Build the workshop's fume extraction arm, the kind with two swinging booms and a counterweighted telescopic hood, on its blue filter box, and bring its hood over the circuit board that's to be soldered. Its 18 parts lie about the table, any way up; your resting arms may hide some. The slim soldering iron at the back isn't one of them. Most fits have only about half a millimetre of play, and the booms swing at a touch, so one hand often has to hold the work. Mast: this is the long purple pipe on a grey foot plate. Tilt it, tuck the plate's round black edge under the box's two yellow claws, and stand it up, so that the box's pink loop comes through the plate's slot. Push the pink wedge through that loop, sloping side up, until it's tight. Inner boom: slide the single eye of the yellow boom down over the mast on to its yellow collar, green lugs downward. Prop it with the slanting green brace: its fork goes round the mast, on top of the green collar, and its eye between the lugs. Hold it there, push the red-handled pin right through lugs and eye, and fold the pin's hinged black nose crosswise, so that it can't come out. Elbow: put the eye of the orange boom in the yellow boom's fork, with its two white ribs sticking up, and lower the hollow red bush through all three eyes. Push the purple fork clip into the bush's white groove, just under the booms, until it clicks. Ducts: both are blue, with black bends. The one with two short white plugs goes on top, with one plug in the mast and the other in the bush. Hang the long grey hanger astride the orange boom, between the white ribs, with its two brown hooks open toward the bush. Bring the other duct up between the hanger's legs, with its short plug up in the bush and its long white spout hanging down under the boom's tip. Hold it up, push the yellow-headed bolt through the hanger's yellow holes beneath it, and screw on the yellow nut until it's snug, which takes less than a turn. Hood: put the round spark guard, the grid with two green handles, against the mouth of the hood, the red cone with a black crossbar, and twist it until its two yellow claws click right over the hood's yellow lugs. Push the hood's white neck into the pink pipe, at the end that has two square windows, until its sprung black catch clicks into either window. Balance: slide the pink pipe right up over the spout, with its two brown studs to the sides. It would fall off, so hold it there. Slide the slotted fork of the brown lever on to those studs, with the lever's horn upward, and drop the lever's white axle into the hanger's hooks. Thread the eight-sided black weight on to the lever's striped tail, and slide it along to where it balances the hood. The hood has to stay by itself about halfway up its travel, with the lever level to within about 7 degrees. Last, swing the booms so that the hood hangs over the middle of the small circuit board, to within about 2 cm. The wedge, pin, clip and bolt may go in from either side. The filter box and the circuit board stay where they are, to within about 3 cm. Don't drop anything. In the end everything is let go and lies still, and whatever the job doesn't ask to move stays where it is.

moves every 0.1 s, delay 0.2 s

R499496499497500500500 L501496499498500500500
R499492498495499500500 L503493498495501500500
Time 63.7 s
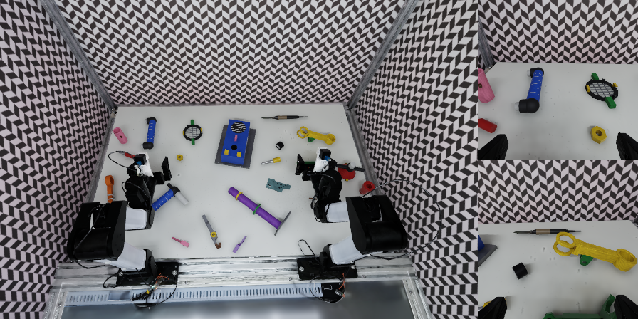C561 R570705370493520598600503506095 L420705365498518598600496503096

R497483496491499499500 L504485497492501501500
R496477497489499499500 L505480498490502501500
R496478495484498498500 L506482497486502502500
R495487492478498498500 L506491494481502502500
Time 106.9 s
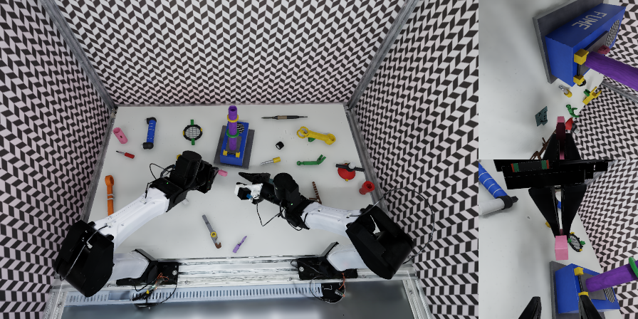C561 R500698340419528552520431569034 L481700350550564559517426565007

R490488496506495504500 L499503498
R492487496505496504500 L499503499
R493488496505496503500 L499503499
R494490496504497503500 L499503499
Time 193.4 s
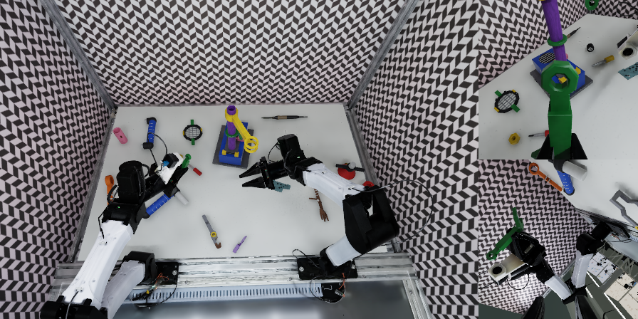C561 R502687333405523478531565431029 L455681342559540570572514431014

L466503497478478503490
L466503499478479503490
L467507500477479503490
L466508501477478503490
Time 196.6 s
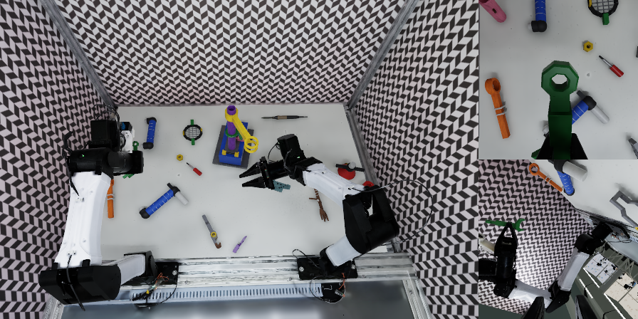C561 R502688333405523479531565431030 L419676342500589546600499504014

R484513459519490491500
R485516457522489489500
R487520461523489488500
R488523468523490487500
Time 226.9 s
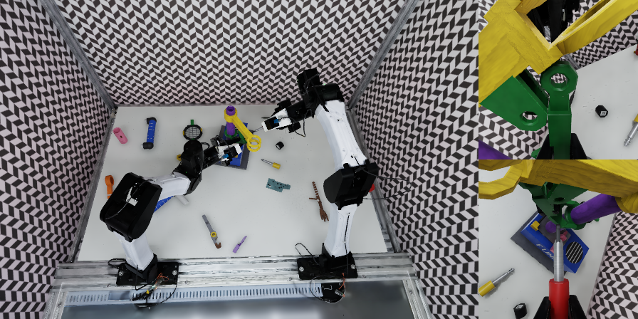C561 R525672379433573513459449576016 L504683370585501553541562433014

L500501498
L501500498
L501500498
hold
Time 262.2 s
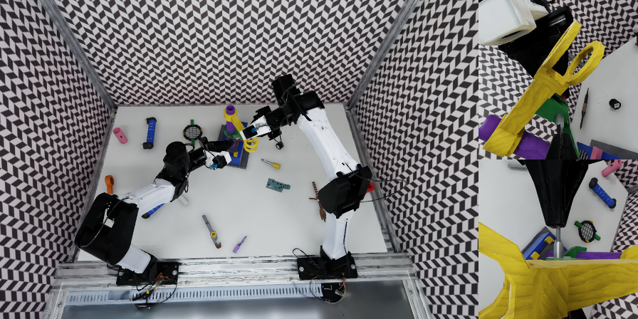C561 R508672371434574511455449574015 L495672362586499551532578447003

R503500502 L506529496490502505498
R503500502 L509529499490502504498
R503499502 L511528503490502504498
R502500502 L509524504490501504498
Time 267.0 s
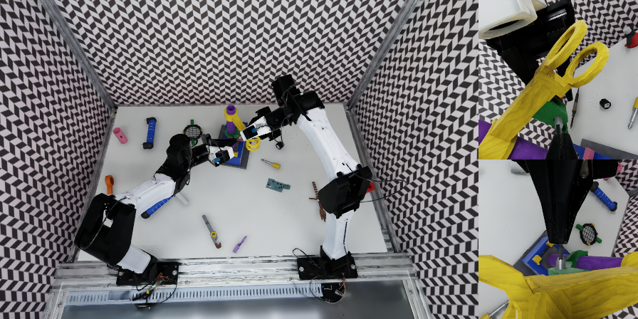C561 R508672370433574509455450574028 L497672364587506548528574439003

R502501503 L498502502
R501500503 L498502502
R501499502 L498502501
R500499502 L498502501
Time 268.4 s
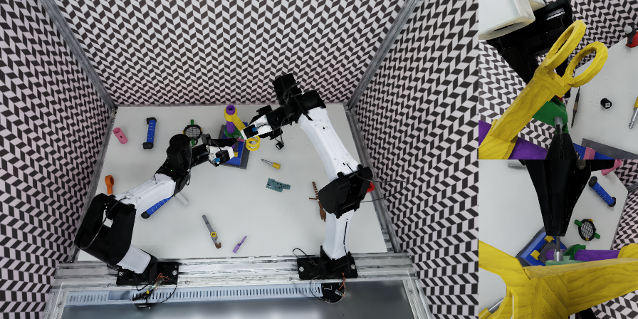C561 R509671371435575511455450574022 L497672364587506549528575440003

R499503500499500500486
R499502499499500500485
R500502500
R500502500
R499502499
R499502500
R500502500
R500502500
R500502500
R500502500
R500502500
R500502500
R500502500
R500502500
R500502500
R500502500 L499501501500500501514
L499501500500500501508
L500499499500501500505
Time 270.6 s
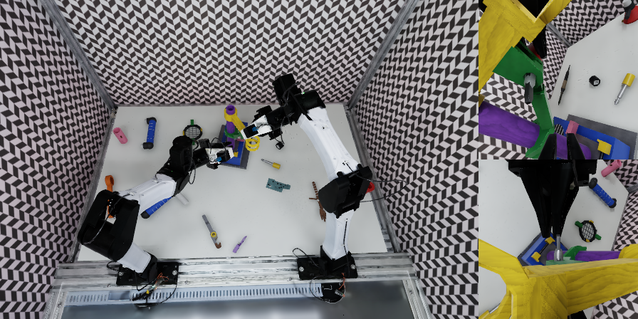C561 R509671371434574510456450575015 L494684367582519555529569433012

L508464492511507494500
L506475494508505495500
L504489496504503498500
L502500498
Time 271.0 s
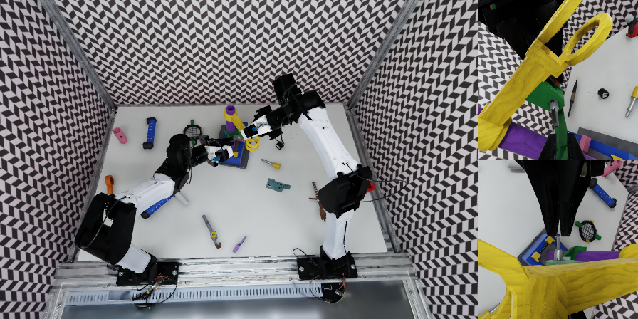C561 R509671371434574510456450575015 L495674365585510552529574439012

L501503499
L500503500
L499503501
L499504501
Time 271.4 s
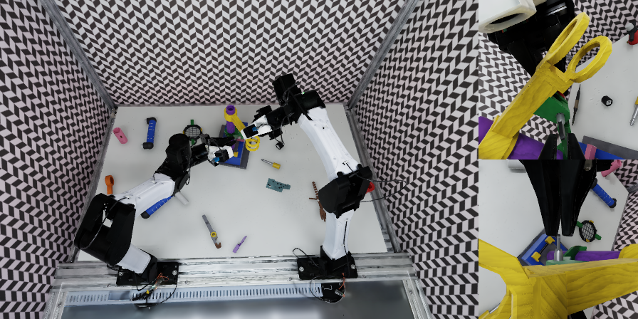C561 R509671371434574510456450575015 L496672364587507550528575440012

L499503501
L499503501
L499503501
L499503501
L499503501
L496503499
L493503497
L491502495
L490503494
L489506494
L488508495
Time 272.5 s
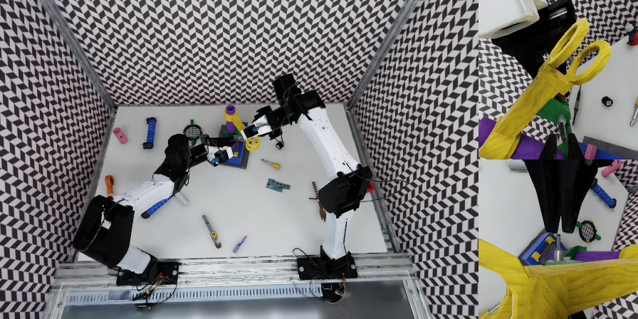C561 R509671371434574510455450574015 L496671363587506550528575441012

L490508495
L493507496
L496507497
L496507497498501500489
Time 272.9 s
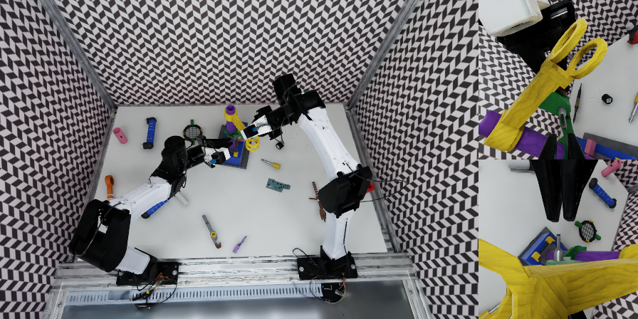C561 R509671371434574510455450574015 L493671362586506551529575441012

L496508498498501500489
L496507498
L497504499
L499501499
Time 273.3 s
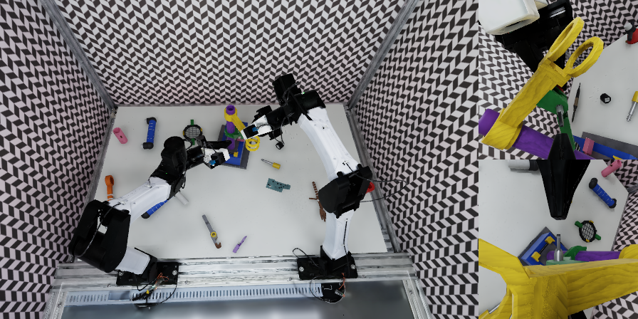C561 R509672371434574510455450574015 L493672362586507550529575440000

hold
hold
hold
hold
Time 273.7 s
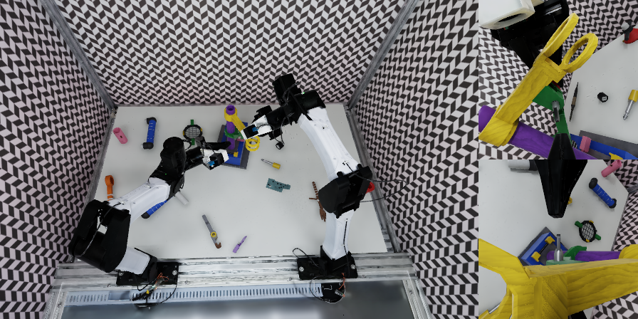C561 R509672371434574510455450574015 L493673362587508550528574439000

hold
hold
hold
hold
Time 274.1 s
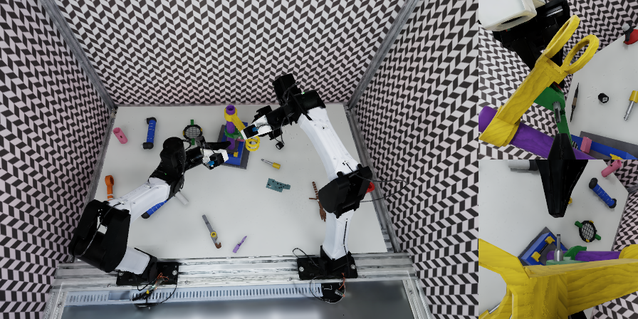C561 R509672371434574510455450574015 L493673362587507549528574440000

R497500498
R495500497
R496500498
R495500497
R494500497
R494500497
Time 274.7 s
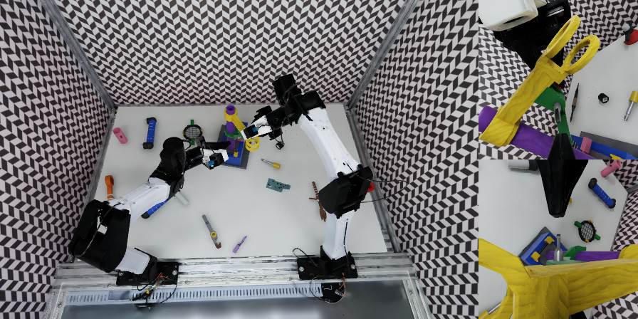C561 R509672371434574511456450574015 L493673362587507550529574440000

R495500497
R496500498
R496500498
R496500498
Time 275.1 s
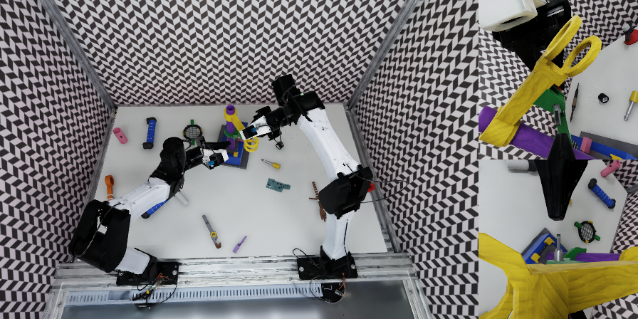C561 R508671370434574511456450574015 L493673362587507550529574440000

R497500498
R497500498
R496500498
R496500498
R497500498
R497500498
R497501498
R497501498
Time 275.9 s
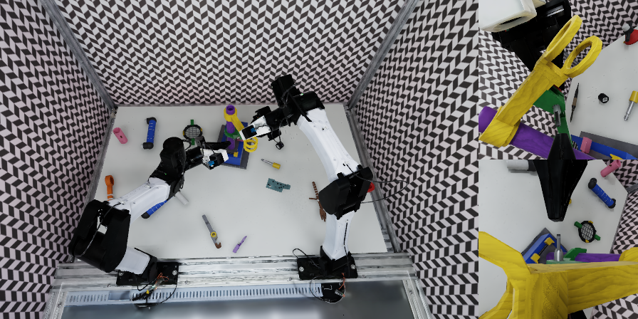C561 R508671370434574511456450574015 L493673362587507550529574440000

R497501498
R497500498
R497501498
R498500498
R497501498
R497500498
R498500498 L504492503
R497501498 L509483505
R497500498 L513476509
R498500498 L515469512
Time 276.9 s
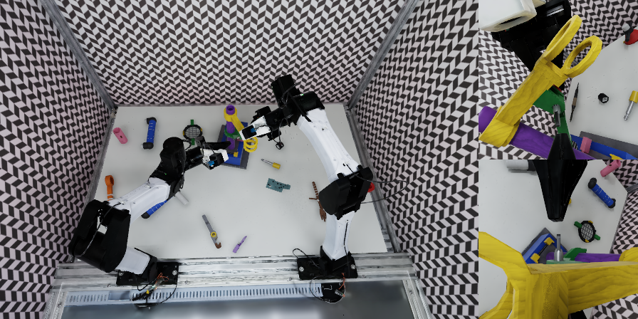C561 R508671370434574511456450574015 L493673362587507550528574439000

R497501498 L516478509
R497500498 L515493507
R498500498 L514504506496501501500
R497500498 L514506507496501501500
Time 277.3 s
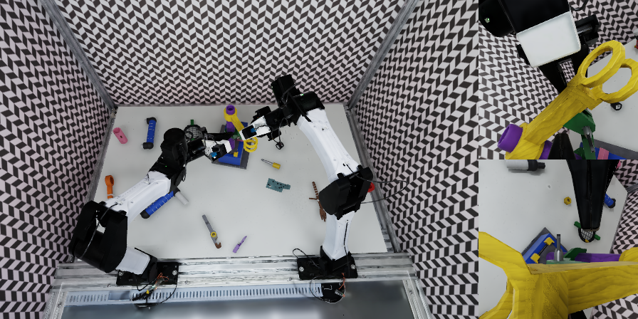C561 R508671370434574511456450574015 L495663365586505550530576442000

R498500498 L514502507
R498500498 L514497506
R498501498 L511496504
R498501498 L509496503
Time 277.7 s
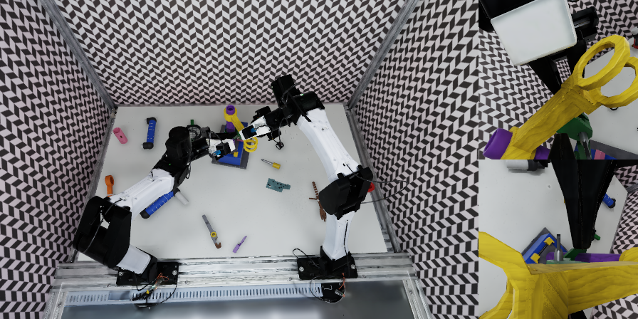C561 R508671370434574511456450574015 L497666366586507550529574440000

R498500498 L507497502
R497500498 L507496502
R497500498 L507497502
R497500498 L507497502
R497501498 L506498501
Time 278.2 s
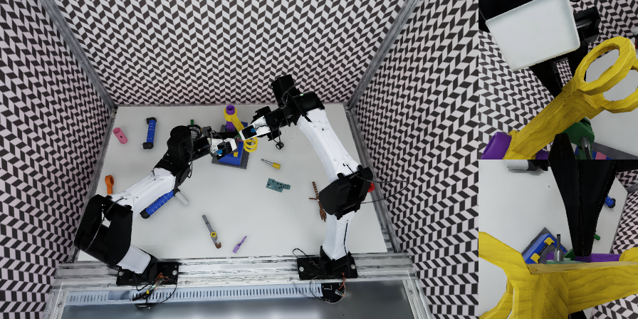C561 R508671370434574511456450574015 L498666367586507550529574440000

R498500498 L504499500
R497500498
R497500498
R497500498
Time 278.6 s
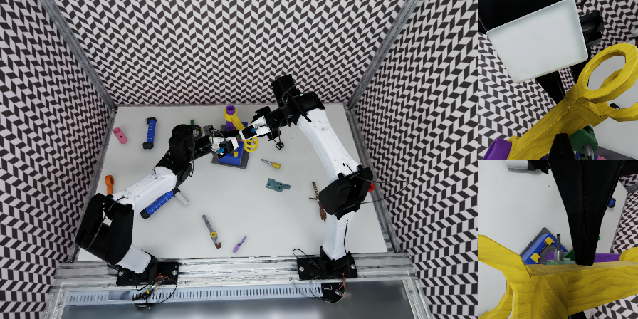C561 R508671370434574512456450574015 L500665367587507550529574439000

R497500498
R497500498
R496500497499500501490
R494500496499501502490
R493500496498501502490
R492500495498501503490
R491500495498501503490
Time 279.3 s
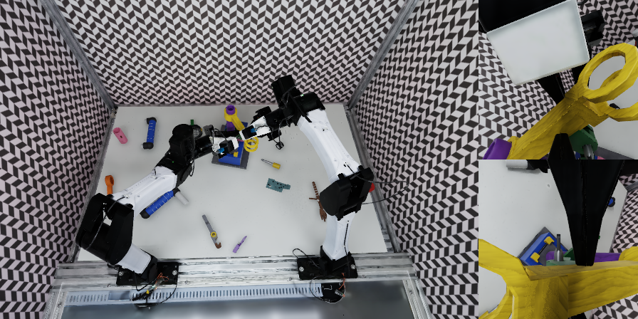C561 R508672370434574513457449575015 L500665367587507549529574439000

R491500495
R491500495
R491500495
R491500496
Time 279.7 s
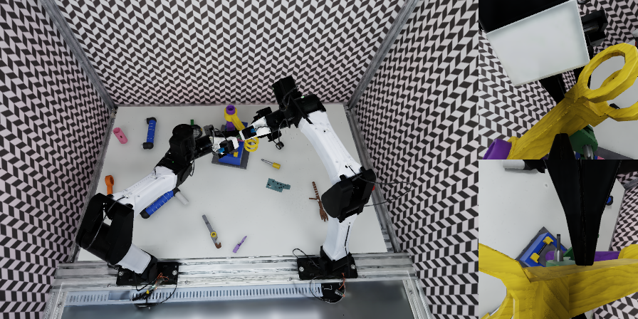C561 R508672370434574514459449576015 L500665367587507550529574439000

R491500496
R491500495
R492500496
R491500495
R491500495
R491500495
R491500495
R491500495
R495500498499499501490
R498500499499500500490
R501500501
R502500501
R501500501500500500514
R501500501500500500507
R500500500500500500505
R497493497499499503500 L495499502
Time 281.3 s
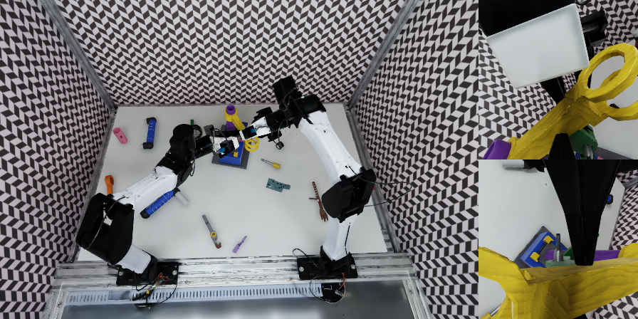C561 R509673371435575515459449576020 L501665367587507549528574439000

R496489495499498505500 L494498503
R496488494499498505500 L495498502
R496489494499498505500 L496498501
R496489494499498504500 L496498501
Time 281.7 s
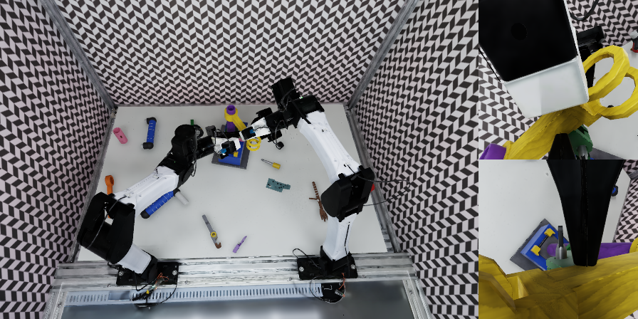C561 R509675372437576516459450576022 L501665367587508549528574438000

R497490495500499504500 L497498501
R500493498 L498498500
R503497501 L499499499
R505499503 L499499499
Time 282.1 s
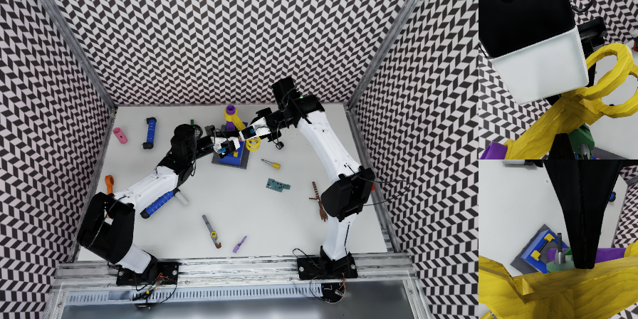C561 R508673371435575514459450576022 L501665367587508549528574439000

R507500505 L499499499
R507501505
R505501504
R503501502
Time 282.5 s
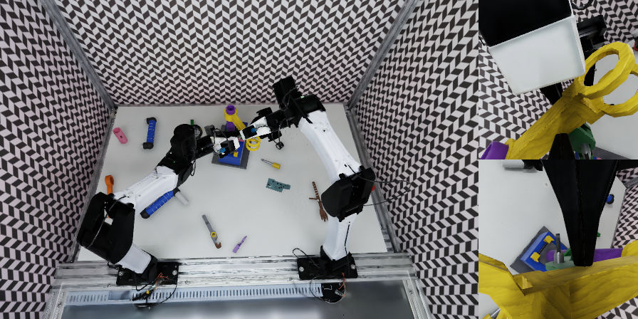C561 R509673371434574514460450577022 L501665367587507549529574439000

R502501502
R502501502
R502501502
R502501502
R502501502
R502501502
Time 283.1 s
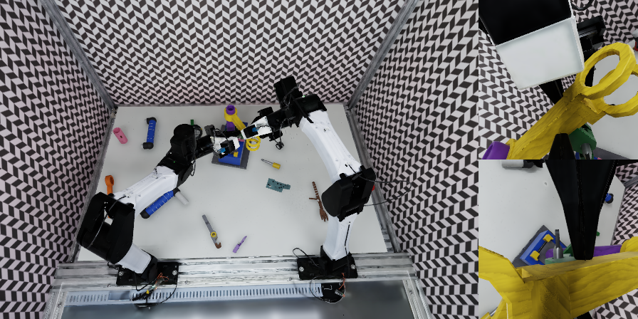C561 R509673371433573514460449577022 L501665367587507549529574439000

R501501502
hold
hold
hold
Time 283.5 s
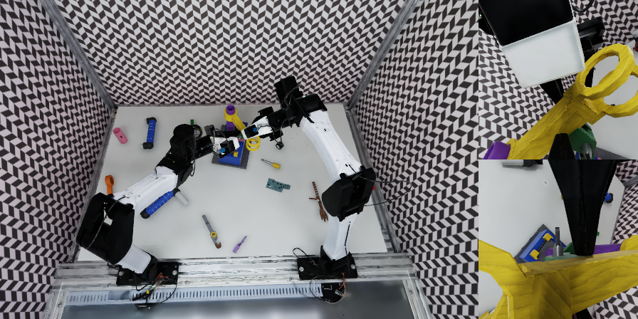C561 R510673371434573514460449576022 L500665367587507549529574439000

hold
R500501501500500499478
R500501501500500499478
R500501501500500499485
R500501501500500499485
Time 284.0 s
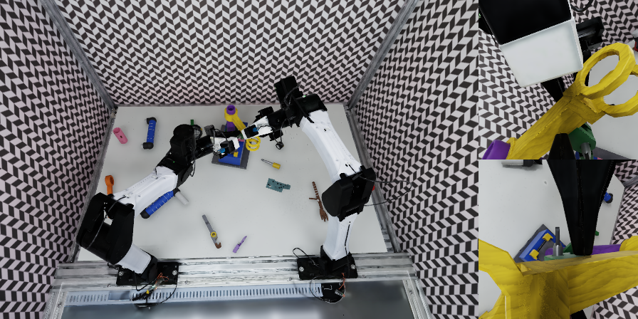C561 R510673372433573514460449576016 L500665367587507549529574439000

R500501501500500499485
hold
hold
hold
hold
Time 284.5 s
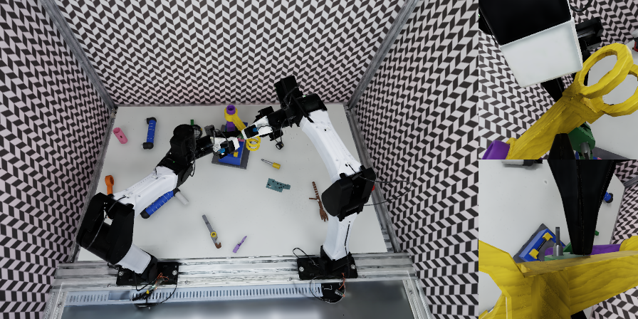C561 R510673372434574514459449576015 L500665367587507549529574439000

R498501499
R495501497500499499490
R496501497
R496500497
R495500496
R493499496
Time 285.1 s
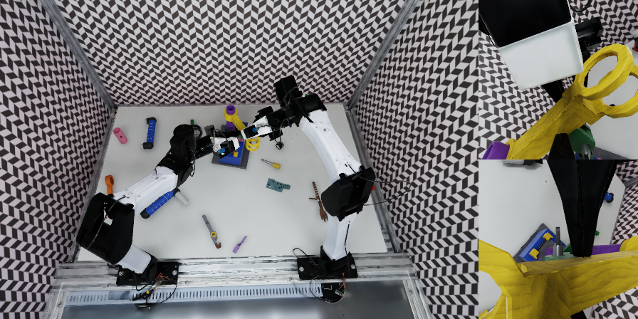C561 R509673372434574514459449575015 L501665367587507549529574439000

R492499495500499500490
R493499495
R494499496
R494499496
